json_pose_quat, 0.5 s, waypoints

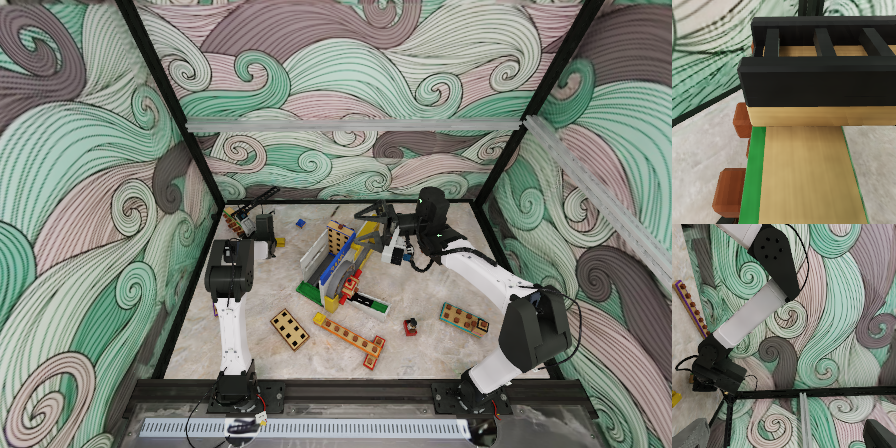R 319 1 344, -10 100 -2, 7 3 100, 88. L 546 420 44, 60 67 -43, 74 -67 0, 43. Camera -116 52 876, 65 1 -76, 0 -100 -1
{"right": {"position": [0.319, 0.001, 0.344], "rotation": [0.059, 0.008, -0.715, -0.697], "gripper": 0.088}, "left": {"position": [0.546, 0.420, 0.044], "rotation": [0.219, -0.771, -0.344, -0.489], "gripper": 0.043}}

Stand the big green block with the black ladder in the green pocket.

{"right": {"rotation": [0.060, 0.008, -0.715, -0.697]}, "left": {"position": [0.543, 0.418, 0.090], "rotation": [0.215, -0.781, -0.340, -0.477], "gripper": 0.000}}
